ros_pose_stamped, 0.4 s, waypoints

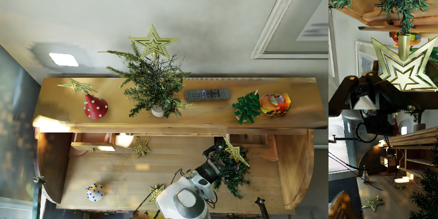R 581 -117 463, 72 -68 -13, 69 72 0, 68. Camera 295 53 1413, 40 12 -91, 20 -98 -4
pose: {position: {x: 0.5810, y: -0.1170, z: 0.4631}, orientation: {x: 0.277, y: 0.698, z: -0.247, w: 0.613}}
gripper: {position: 0.0678}

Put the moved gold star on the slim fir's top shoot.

pose: {position: {x: 0.5832, y: -0.1176, z: 0.4536}, orientation: {x: 0.279, y: 0.694, z: -0.253, w: 0.614}}
gripper: {position: 0.0272}
